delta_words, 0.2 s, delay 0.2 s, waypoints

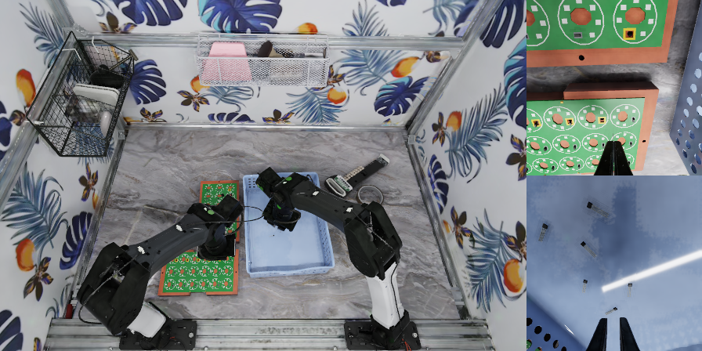R 64 931 423, -8 100 2, 88 8 -46, 12. L -104 916 317, 7 100 -1, 100 -7 2, 2. Camera 981, 2 84 55, 100 -2 0

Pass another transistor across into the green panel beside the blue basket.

R right 12 down 22 near 5 tipnear 1 tipright 4 close 1 L left 8 down 5 away 2 tipaway 1 ccw 1 tipleft 3 close 2
